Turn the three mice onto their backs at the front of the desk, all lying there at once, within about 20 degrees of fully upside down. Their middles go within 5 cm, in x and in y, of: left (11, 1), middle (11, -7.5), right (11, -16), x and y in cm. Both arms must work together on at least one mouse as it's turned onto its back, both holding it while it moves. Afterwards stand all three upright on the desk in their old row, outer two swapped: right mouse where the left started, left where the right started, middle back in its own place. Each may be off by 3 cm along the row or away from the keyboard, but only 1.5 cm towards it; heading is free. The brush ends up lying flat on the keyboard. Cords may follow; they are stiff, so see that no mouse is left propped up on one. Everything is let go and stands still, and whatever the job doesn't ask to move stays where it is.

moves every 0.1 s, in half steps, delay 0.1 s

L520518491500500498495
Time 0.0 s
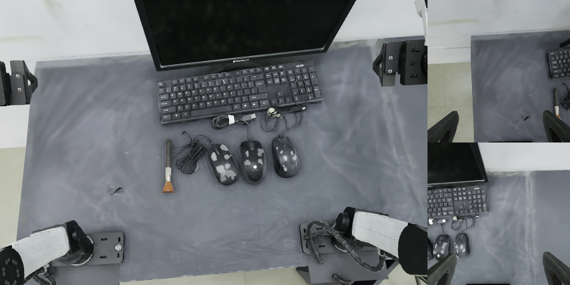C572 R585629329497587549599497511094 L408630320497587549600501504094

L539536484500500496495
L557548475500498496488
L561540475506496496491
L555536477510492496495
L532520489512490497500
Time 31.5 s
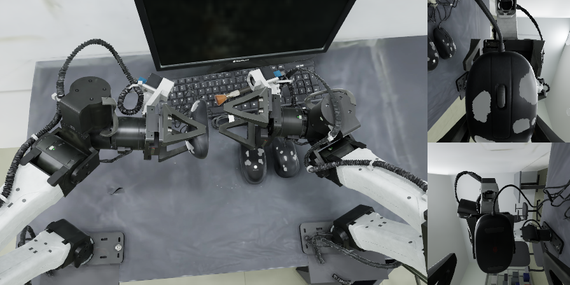C572 R505642308401491504491600502094 L494641298597524503524403505061

R490478498505504518500 L500498504
R488482501505504518500
R486488499503504518500
R488490499503504516500
R496486500503504512500
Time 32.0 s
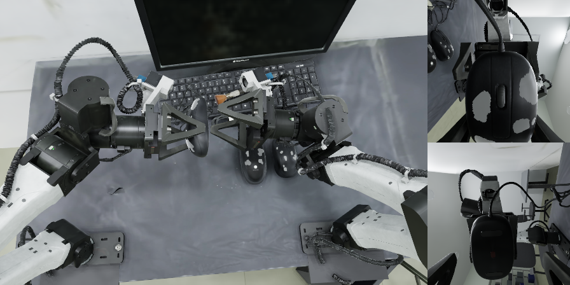C572 R502641308401484503484599501094 L494641298597523503523403503061

R500484502504506510500
R502488502502506508500
R502490502502506506500
R502494502502504504500
R502496500
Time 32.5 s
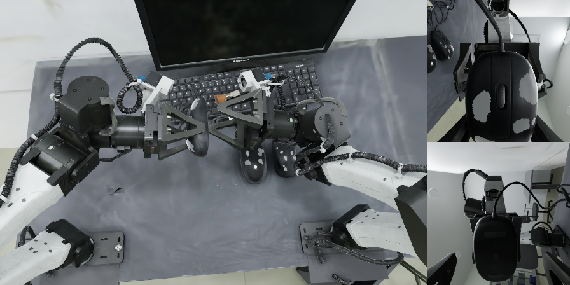C572 R502640308402481504482598502094 L494641298597523504523403503061

hold
hold
hold
hold
hold
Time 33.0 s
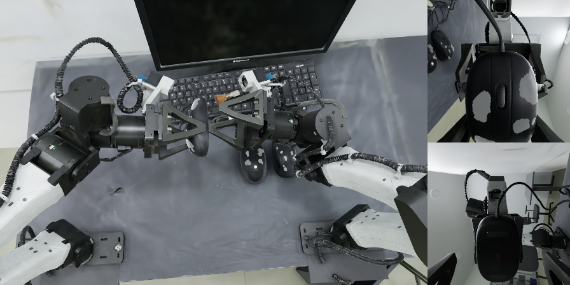C572 R502640308402480505480598504094 L494641299597523503523403503061

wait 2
R482496499500494500500
R468492497502490500500
R460488500502488502500
R466480506504490502500
R472476507506492504500
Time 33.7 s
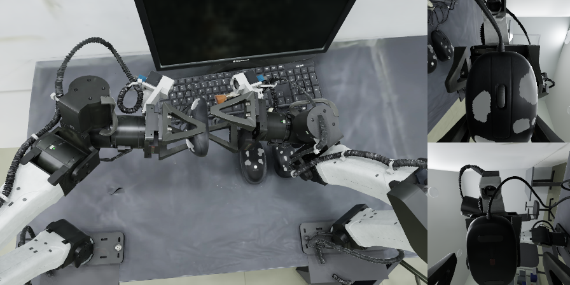C572 R497640307402481501481598501094 L494641299597523503523403503061

R474478505506492504500
R474482503506492502500
R474482503504492502500
R476482503506492502500
R476484503504492502500
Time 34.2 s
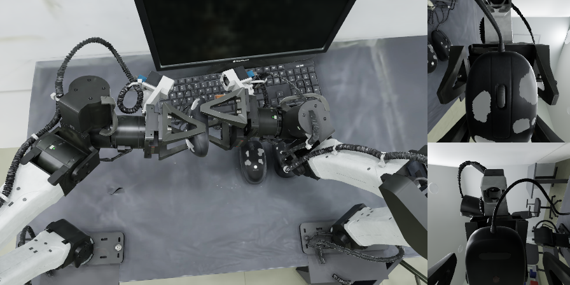C572 R493638307402480497479598502094 L494641299597523503523403504061

R478488503504492500500
R484488503504494500500
R488488503504494500500
R490492502
R492494502
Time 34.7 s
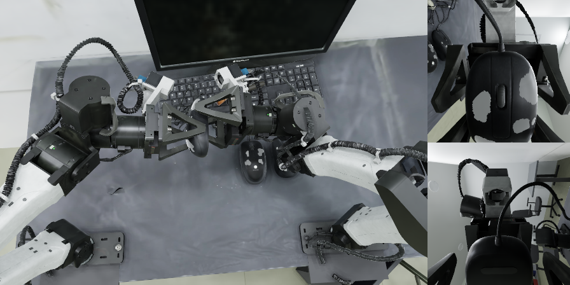C572 R492637307402479496479598503094 L494641299597524503523403504061

R492494502
R492494502
R492496502
R496502500
R498506498
R500506500
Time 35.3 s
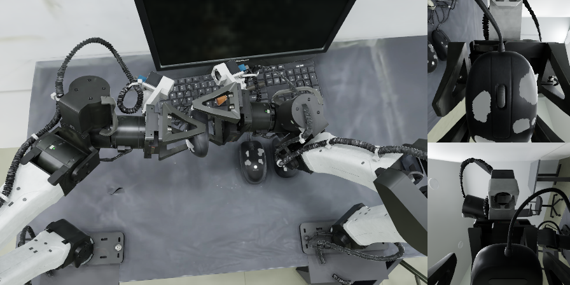C572 R491636308402479494479598504094 L494641299597524503523403504061

hold
hold
hold
hold
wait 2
R500498500500502502460
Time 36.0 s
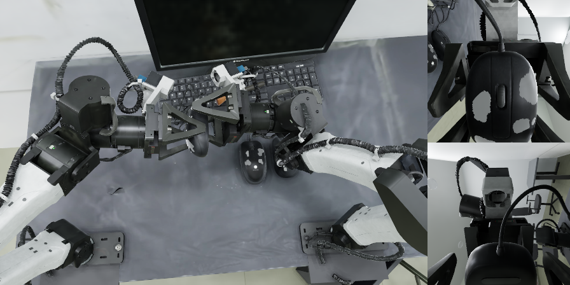C572 R491637307402480493480598503094 L494641299597523503523403504061

R500498500500500502460
R500498500500500500474
R500498500502502502490
R500498500502500502490
R500498500502500502490
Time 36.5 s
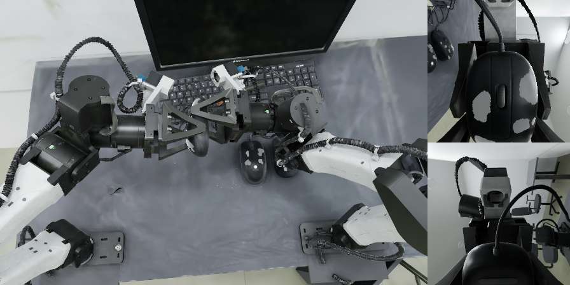C572 R491637307402480493480598503059 L494641299597523503523403503061

R506498492502502494490 L506502492500498492490
R509498484501500486490 L511500483501498484490
R517500473503500474490 L517500473501498474490
R520500463504500466490 L520498465502498466490
R524502457504500460490 L524498459502498460490
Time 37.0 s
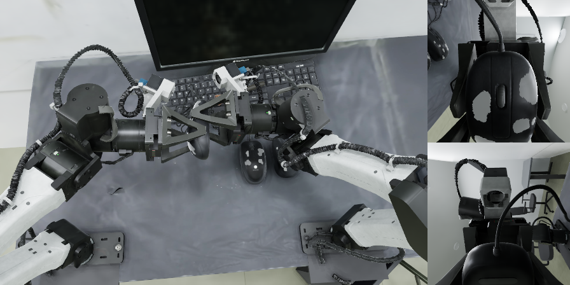C572 R492637305401489493489599504059 L496641296599514503514401502061

R524504455502500458490 L526498457500498458490
R524504455500500458490 L524498457500496456490
R524504455500500458490 L522498459498496456490
R520504459500502462490 L520500463498498460490
R516500461500502466490 L516498463498498464490
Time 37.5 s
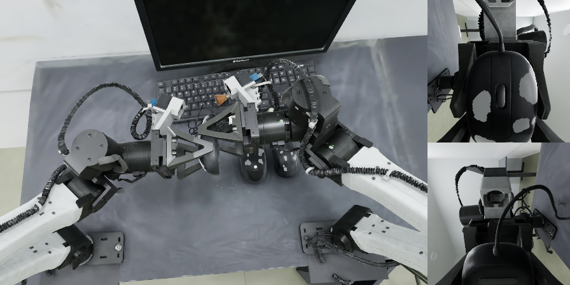C572 R497638298401514493514599506059 L502640289599489504489401500061

R511498471501502476490 L509498472499500476490
R505498480501500486490 L503500480497498486490
R499498486500500494490 L501502486498498492523
R499500488 L501508488496498496523
R500500490 L500508490496498496517
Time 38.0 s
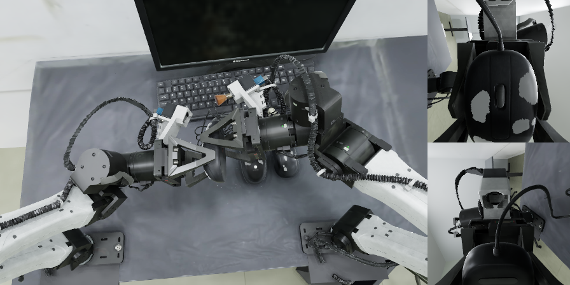C572 R498638295403524493523597506059 L504639286598480502480402499082

R502496496 L496506498496496496500
R502494496 L496508500
R502492496 L496506500
R502490496 L472510499500492498500
R502490498 L446514497502486498500
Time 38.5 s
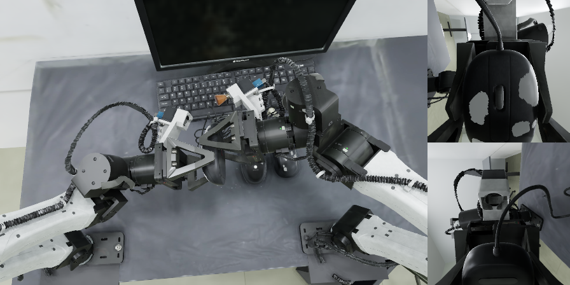C572 R498639294403525493525597505059 L503641285598479504479402501082

R498494492506496500490 L424512506502482502500
R491500488510490496490 L413500522502478504500
R487504487512488493490 L421506530498480510500
R481514483517482487490 L431532531487486523500
R475530481519476483490 L438550535478492533500
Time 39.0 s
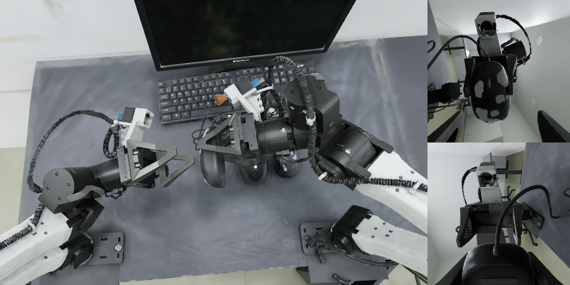C572 R496636292404526490525596513059 L486638290594475521477403490082

R475538483517476481490 L447552530474496533500
R475542481519476479490 L449550530474498533500
R477542479521474479490 L447536528476500533500
R477538479521476479490 L447522526481500531500
R475544477523472477490 L443516521483500529500
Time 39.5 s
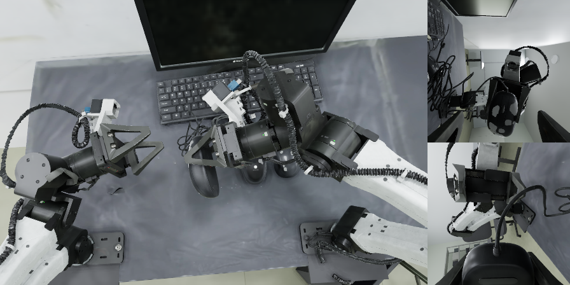C572 R491639287410537479531591529059 L471644301593494537493400501082

R475548473525470475490 L441520519481502529500
R481544481519476479490 L458520506485504523500
R483548479521474477490 L462518504485506521500
R479550477523472475490 L460522504483506519500
R471552471527466473490 L445518517483500521500
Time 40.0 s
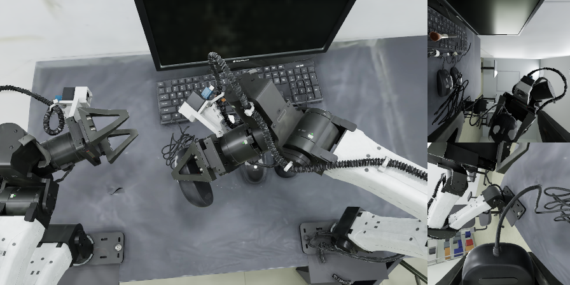C572 R485642282418550472534581547059 L460646307589510544508401507082

R470554467529462471490 L441514515485498521500
R477558469529464469490 L440514511485498521500
R479558471527466469490 L438514509483498519500
R491554478521474473490 L456508496487502513500
R493552482519476473490 L456506498487500513500
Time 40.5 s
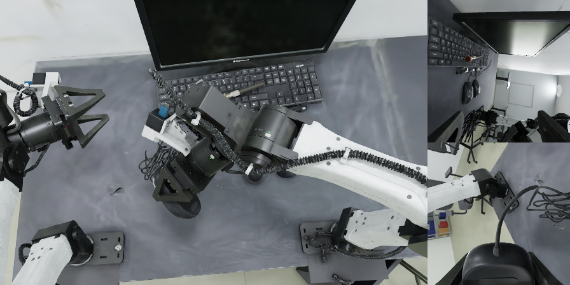C572 R477647275433567466530565570059 L444650318581529551523404518082

R495552484517476473490 L452506502487496515500
R487550481517474473490 L439502517485492517500
R485556475521470471490 L439502517485490519500
R483560471524468467490 L443502515485490517500
R483562469526464465490 L466498500488496509500
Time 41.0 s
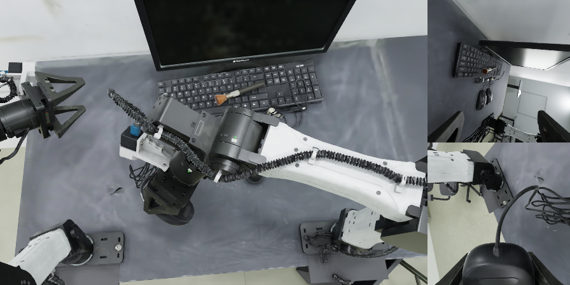C572 R472650270445577467524553581059 L432652324572542555533409526082

R485564471528464463490 L485494489492500502500
R497570476528464461490 L501492480494502496500
R509576480530464459490 L505486482494502494500
R535586488530464459490 L505484482496502492500
R554592493532464458490 L505484482496502492500
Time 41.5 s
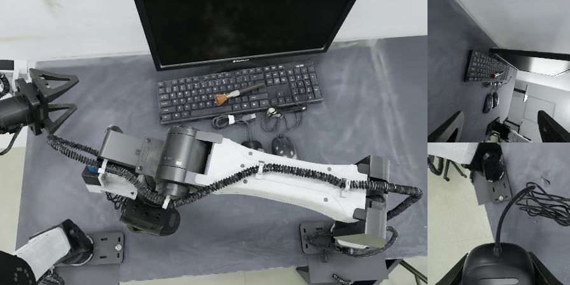C572 R466656264463589473510533594059 L430653325569546555537411528082

R574598503532464456490 L505484484496502492500
R582606506532462456490 L509486486498504492500
R594616506532462452490 L511488487498504492500
R596610508532460456490 L510492492498502492500
R586602506526466465490 L506494496
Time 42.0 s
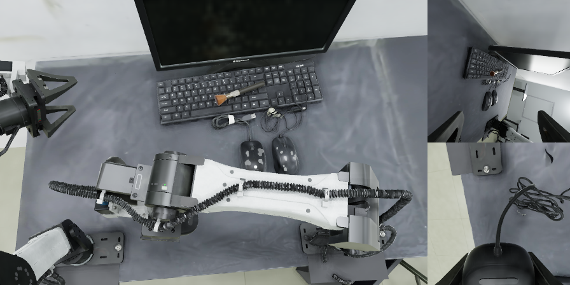C572 R477671263485598486493513599059 L430652323571546554535411530082

R576596508523472473490 L502494498
R565588511519476481490 L500496500
R551580510516482489490
R542574508512486491490
R534566506510490494490
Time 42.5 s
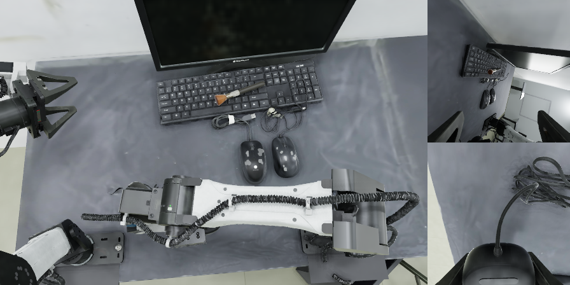C572 R487688263498600495480504598059 L430651323571545554534411529082

R530556505508492494490
R528546503506494494490
R528534503504496494490
R528532503504496492490
R530530503502498490490
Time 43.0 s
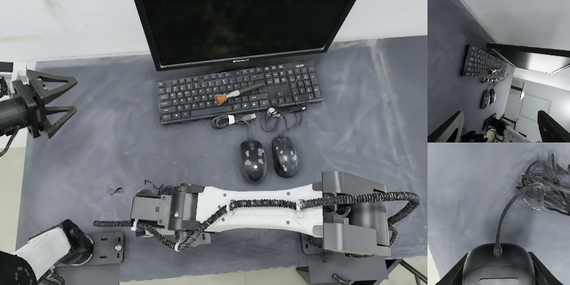C572 R488695263496600498477501597059 L430651323571545554534411529082

R532532503502498490490
R536534500501498488490
R538538500501498488490
R536536500501498488490
R536532500501498488490
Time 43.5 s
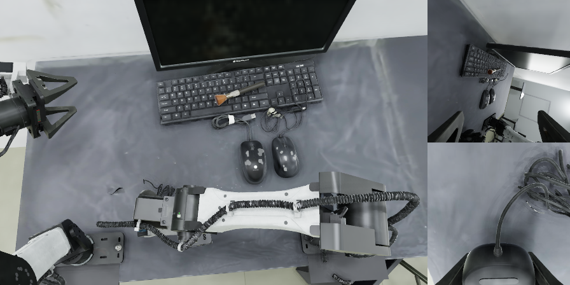C572 R488698263495600498477501597059 L430651323571545554534411530082

R534526500501498488490
R534524500501498486490
R536522500501498486490
R536522500501498486490
R532520501501498486490
